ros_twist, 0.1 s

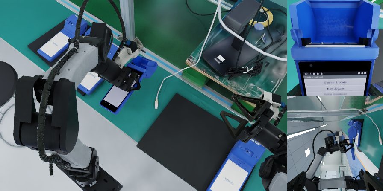R 351 1 231, 10 100 0, -2 0 -100, 93. L 296 308 113, 39 -33 -86, -2 -94 35, 80. Camera -9 7 811, 37 29 -88, 62 -79 0

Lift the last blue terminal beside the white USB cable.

right_twist: {linear: {x: 0.000, y: 0.000, z: 0.000}, angular: {x: 0.00, y: 0.00, z: 0.00}}
right_gripper: {position: 0.093}
left_twist: {linear: {x: 0.045, y: -0.125, z: 0.170}, angular: {x: -0.97, y: -0.26, z: 0.34}}
left_gripper: {position: 0.065}
